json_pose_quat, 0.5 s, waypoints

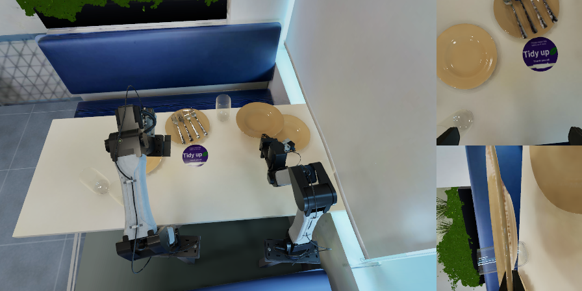R 464 -139 108, 95 13 -27, -27 -4 -96, 2. L 273 280 320, 48 0 -88, 1 -100 0, 92. Camera -117 46 1003, 51 2 -86, 4 -100 0
{"right": {"position": [0.464, -0.139, 0.108], "rotation": [0.455, -0.602, 0.523, -0.395], "gripper": 0.002}, "left": {"position": [0.273, 0.280, 0.320], "rotation": [0.001, 0.969, 0.006, 0.248], "gripper": 0.092}}

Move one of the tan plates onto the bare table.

{"right": {"position": [0.465, -0.140, 0.121], "rotation": [0.461, -0.603, 0.513, -0.400], "gripper": 0.000}, "left": {"position": [0.274, 0.280, 0.320]}}
